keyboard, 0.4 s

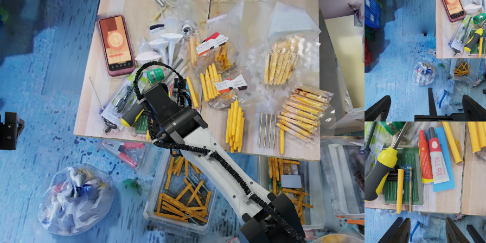R -23 887 277, -5 94 34, 99 9 -9, 45. L -364 679 219, 5 89 44, 99 0 -11, 94. Camera 975, 0 95 31, 100 0 0

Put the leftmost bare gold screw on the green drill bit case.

R> d4 r2 s5 i1 l1
